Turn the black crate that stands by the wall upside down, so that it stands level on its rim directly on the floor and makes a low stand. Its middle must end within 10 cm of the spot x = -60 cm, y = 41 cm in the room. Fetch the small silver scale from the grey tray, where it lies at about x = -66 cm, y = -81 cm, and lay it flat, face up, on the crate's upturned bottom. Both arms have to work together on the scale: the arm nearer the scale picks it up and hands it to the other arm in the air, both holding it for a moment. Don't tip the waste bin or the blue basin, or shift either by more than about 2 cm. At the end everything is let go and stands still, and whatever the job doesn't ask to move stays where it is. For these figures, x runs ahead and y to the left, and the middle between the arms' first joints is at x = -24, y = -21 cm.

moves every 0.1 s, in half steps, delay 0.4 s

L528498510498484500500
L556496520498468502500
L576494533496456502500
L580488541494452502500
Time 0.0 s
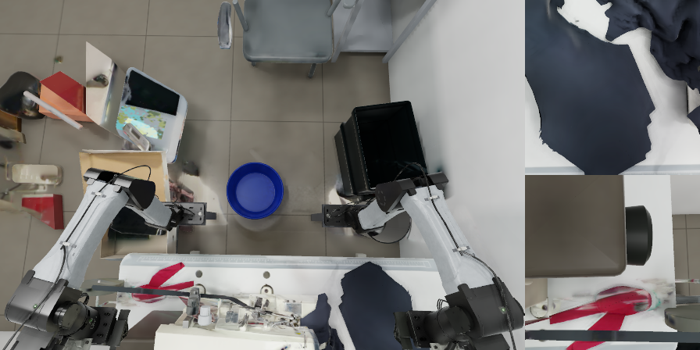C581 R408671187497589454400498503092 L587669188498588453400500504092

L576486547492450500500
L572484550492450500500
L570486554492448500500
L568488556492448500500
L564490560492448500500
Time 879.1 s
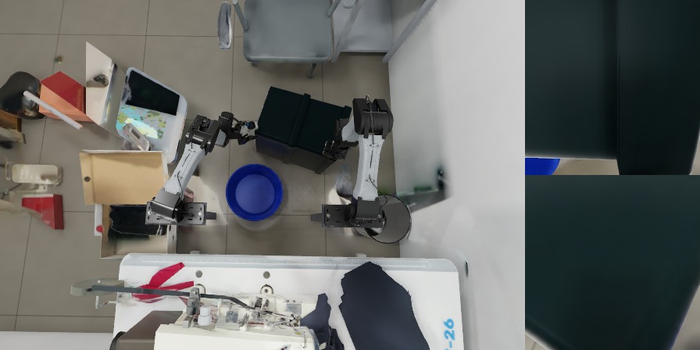C581 R493834359582553520523501403048 L578818327498600498594502465000

R502498506 L508510504
R502498506 L506514500
R504496506 L504516494
R506494506504500500500 L504520488496498498500
R510490506 L504522484
R512486506504502498500 L504524482494500496500
R514482506504504496500 L504526476494500496500
R514478508504504494500 L504528474494500496500
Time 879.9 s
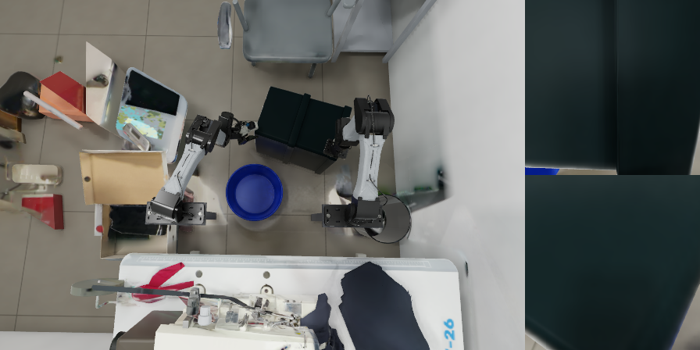C581 R493834359582553520523501403048 L579818329498600500594502465000

R516474510504506492500 L504528470492500496500
R518470510506506492500 L504526468492500496500
R518468512506506490500 L504524470492500496500
R520464514506506490500 L504524470492500496500
R520462514506508490500 L504524470492500496500
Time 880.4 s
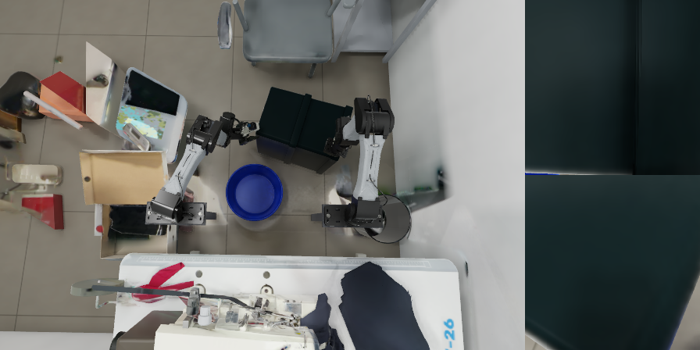C581 R495833359583553519521502402048 L579818331498600501594503465000

R520460516506508488500 L504520476492500498500
R520460518508506490500 L502516480494500498500
R518460518508506490500 L502516482
R518462520506506490500 L502516484
R518462520506506490500 L502516484
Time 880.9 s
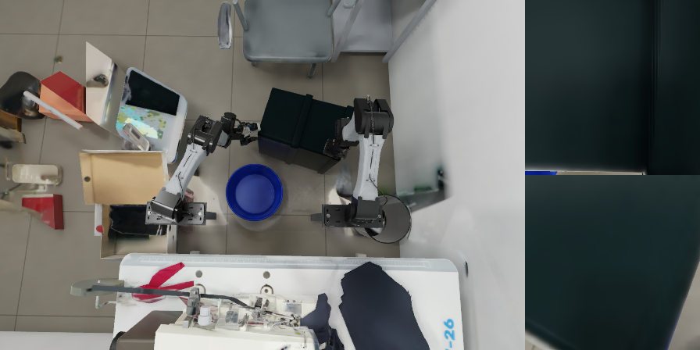C581 R496833357584551517519502402048 L580819329498600500594502465000

R518462520508506490500 L502516484
R518462520508506490500 L500516484
R518462520508506490500 L500516484
R516462520508506490500 L500516484
R516462520508504490500 L500516484
R516462520508504492500 L500514484
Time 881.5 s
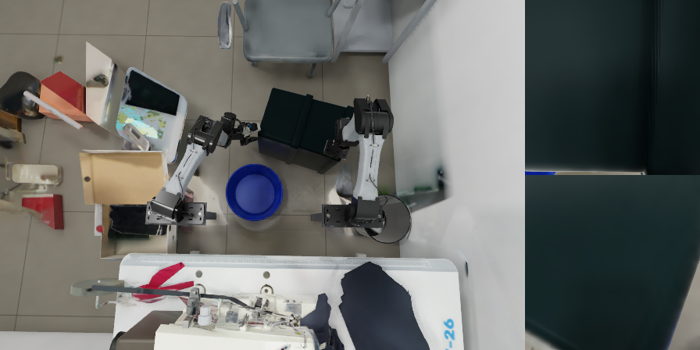C581 R497832357585551516518502402048 L580819329499600500594501465000

R516464520506504492500 L500514484
R516464520506504492500 L500514486
R516464520506504492500 L500514484
R516464520506504492500 L500514486
R516466520506504492500 L500514486
R516466518506504492500 L500514486
R516466520506504492500 L500514486
R516466518506504492500 L500514486
R516466518506504492500 L500514486
R516466518506504492500 L500514486
R514466518504504492500 L498514486
R514466518504504492500 L498514486
R514466518504504492500 L498514486
R514466520506504492500 L498514486
R500500500500500500500 L500500500500500500500
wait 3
R500498502500500500519 L500496500498498500500
R500498502500500500519 L500490500494496498500
R498500502500498502509 L502486498496496498500
R494504504500494504500 L504482498
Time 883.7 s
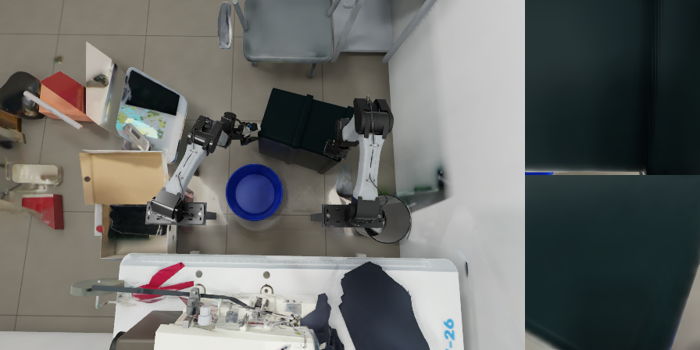C581 R497832357585550516518502402048 L580819328499600499594500465000

R492508502498492506500 L510482494
R488512498496488508500 L516480490
R486514494492486510500 L520482488498500498500
R484518492490486510500 L522482490
R480520492488484510500 L520482498500500496500
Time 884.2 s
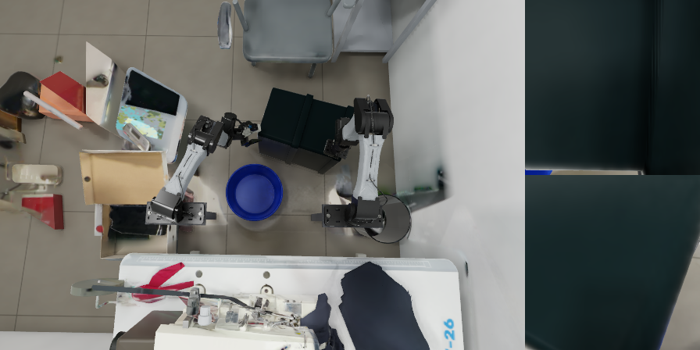C581 R497831357585549516517503401067 L580819329499600498594500467000

R480522492488486510500 L512482502
R476526490486484510500 L512482506
R474528488486482512500 L512484504
R472530486486482512500 L512484506
R472530488486484512500 L508486506
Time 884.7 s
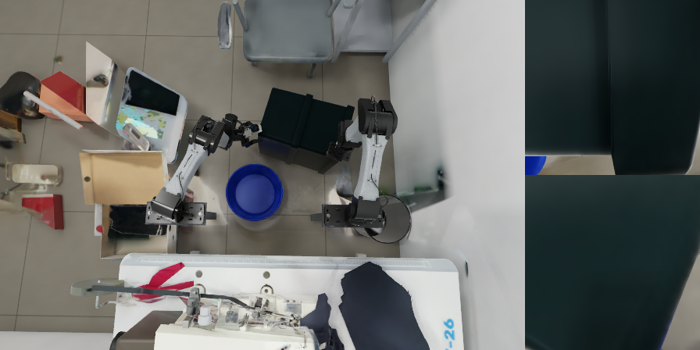C581 R498832357583552519520504402067 L583819325500600496594498466000

R472530488486486510500 L504486510
R472530488486486510500 L502486510
R472530488486488510500 L502486508
R472530488486488510500 L502486510
R472528490488488508500 L502486510
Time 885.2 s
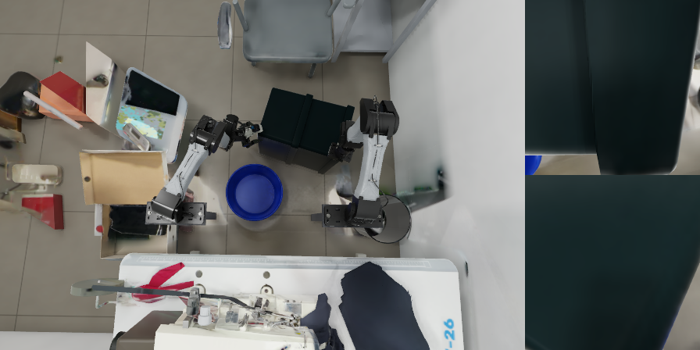C581 R498832357582553522523504403067 L585819324501600495594497466000

R476520498494490506500 L502486514
R478516506496490504500 L502488514
R480512508500492504500 L502494508
R482512506500494504500
R486510502
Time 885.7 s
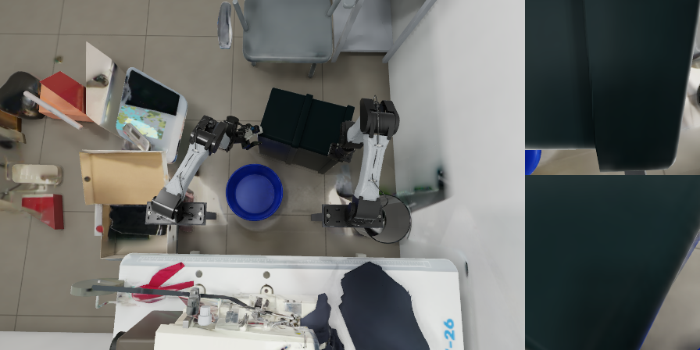C581 R497834354580556520524500403067 L585818324501600495594497467000

R488510500
R490508500
R492508498
R494508496
R498506494
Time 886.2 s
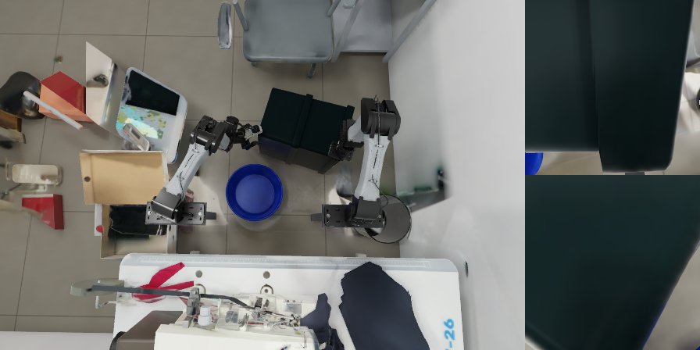C581 R496834355579557522527500404067 L585817326501600497594498467000

R498506496
hold
hold
R502498502
R502496504
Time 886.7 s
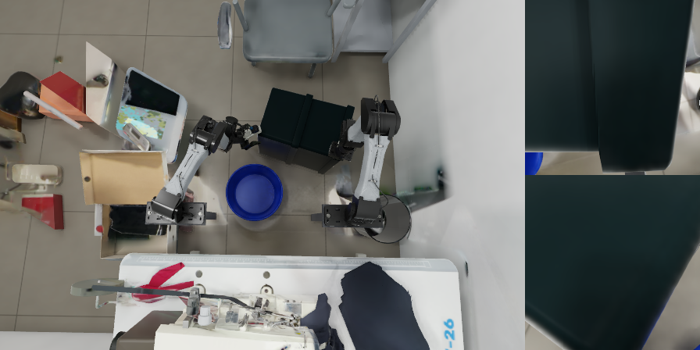C581 R495835355578558522528499404067 L585817326501600497594498467000

R502496504
R502496504
R502496504
R502496504
R502496502
R502496502
hold
R504498504 L500502506
R508498508 L502506514
R510498512 L502508514
R510502512 L502510512
R510506506 L500512502
R510508502 L500516496
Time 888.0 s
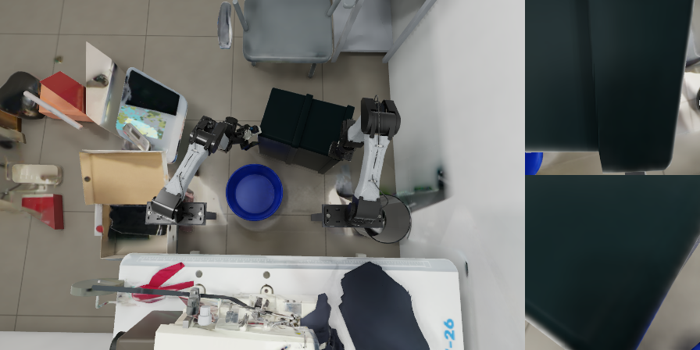C581 R495835355578558522528500404067 L585817326501600497594498467000

R506510496 L500516496
R504510492 L500518492
R504510490 L498520488
R504510488 L498522488
R504508488496500500495 L498526486
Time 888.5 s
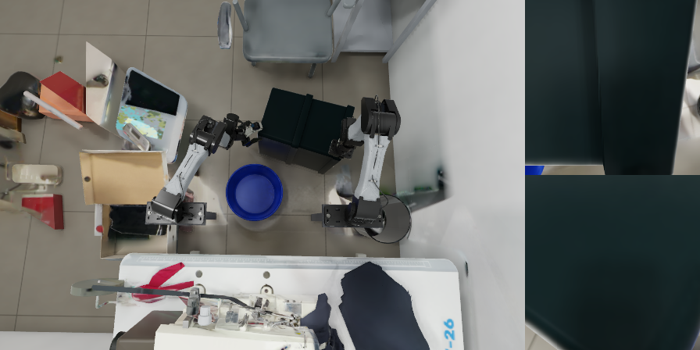C581 R497834359579557523528501404067 L586817328502600498594498467000

R502508490496500500495 L498528484
R502504494498498500495 L500528482
R502502498498498500495 L500528484
R502500500498500500495 L500526486
R502500500500500500495 L498526486
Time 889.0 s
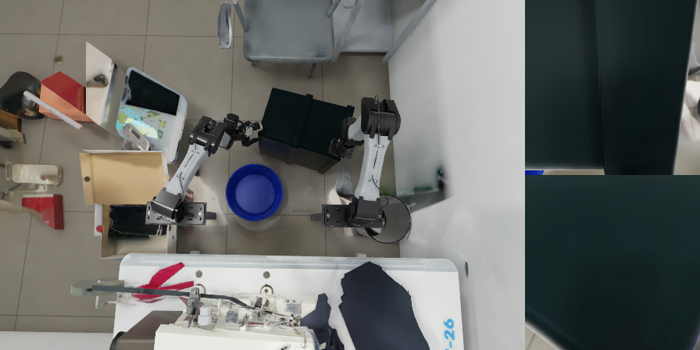C581 R497835359579557523528500404063 L586818329502600499594498466000

R502498500500500500495 L498524486
R502498500500500500495 L498522486
R502498500500500500495 L498520488
R502498500502500500495 L498520488
R502498500502500500495 L498520488
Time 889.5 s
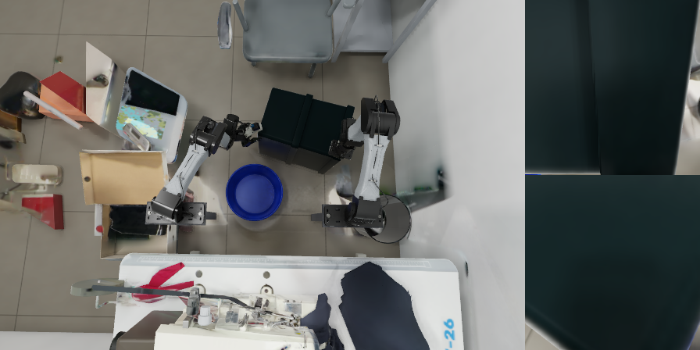C581 R496836358579558522528499404054 L586819328502600499594498466000

R502498502502500502495 L498520488
R500498504502500502495 L498520488
R500498506502498502495 L498520488
R500498506502498502495 L498520488
R500498506502498502495 L498520488
